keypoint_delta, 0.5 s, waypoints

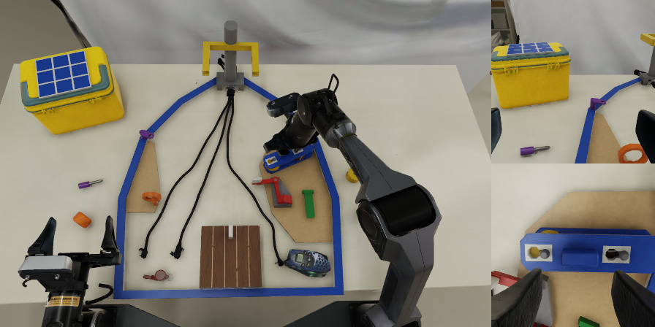R 147 749 401, -7 99 11, 91 2 41, 50. L -288 655 171, -5 9 99, 100 3 5, 99. Camera 857, 4 90 42, 100 -5 0

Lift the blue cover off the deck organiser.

R498502502506500499497500496
